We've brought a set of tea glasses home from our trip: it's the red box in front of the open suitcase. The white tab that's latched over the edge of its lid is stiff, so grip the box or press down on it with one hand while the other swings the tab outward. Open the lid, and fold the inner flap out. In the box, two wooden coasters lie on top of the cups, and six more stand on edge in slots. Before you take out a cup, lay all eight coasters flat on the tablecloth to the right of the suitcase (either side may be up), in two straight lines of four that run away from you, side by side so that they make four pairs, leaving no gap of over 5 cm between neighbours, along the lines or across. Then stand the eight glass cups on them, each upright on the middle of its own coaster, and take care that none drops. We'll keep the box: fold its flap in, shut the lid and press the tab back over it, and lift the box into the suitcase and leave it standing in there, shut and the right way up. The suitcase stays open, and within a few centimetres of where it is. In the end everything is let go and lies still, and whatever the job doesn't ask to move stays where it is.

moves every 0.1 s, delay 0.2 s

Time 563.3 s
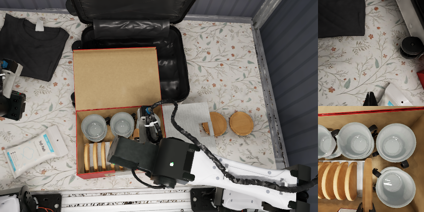C568 R507673286482589542598514512007 L422679319513583554597500478000

R521481532510514518494
R520485535510516519494
R519486536510517519494
R518485538510517520494
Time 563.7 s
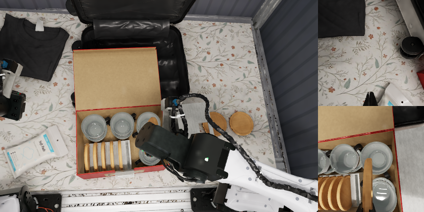C568 R518669294478584550597524501007 L422679319513583554597500478000

R518484538510517521494
R518484538511517521494
R516484537511515521494
R514484537511514522494
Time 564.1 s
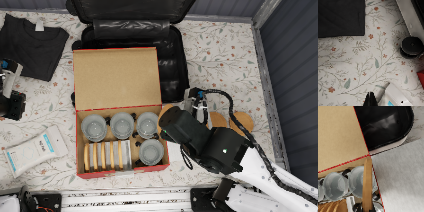C568 R529670304481579559592535483007 L422679319513583554597500478000

R513484537511513522494
R513485538511512521494
R513486538512511520494
R513486539512510520494
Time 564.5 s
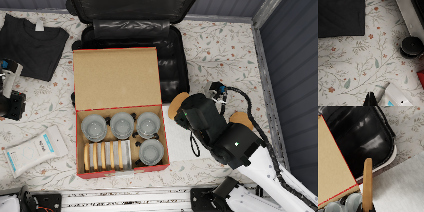C568 R539671315484574566582547468007 L422679319513583554597500478000

R513485539513509519494
R512484540514509519494
R512485541515508518494
R512488542514508517494
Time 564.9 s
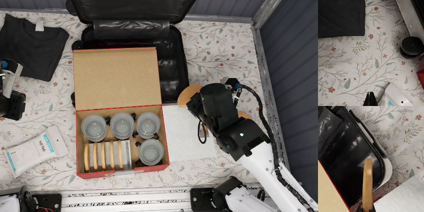C568 R548674324488570570570556456007 L422679319513583554597500478000

R513488543514507516494
R513487544515507516494
R514487544516506515494
R514488544516506514494
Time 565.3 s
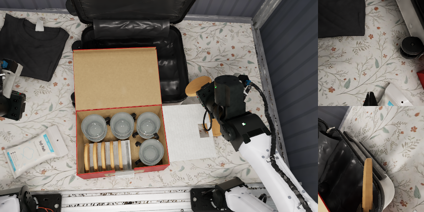C568 R557678334491567573558563449007 L422679319513583554597500478000

R515487544516506513494
R515487545516506513494
R516487544517506512494
R517487544517506512494
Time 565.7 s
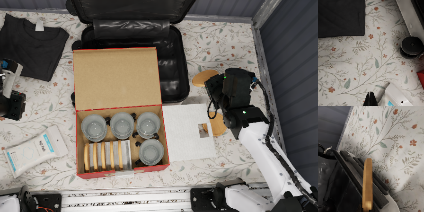C568 R565683344494565576546569444007 L422679319513583554597500478000

R517486545517506511494
R518485545517506510494
R519482547518506510494
R520477549519506510494
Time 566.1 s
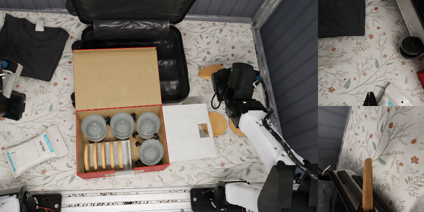C568 R573691353497564577535573441007 L422679319513583554597500478000

R521473552520507509494
R521473552520507509494
R521474551520507508494
R523476550519507508494
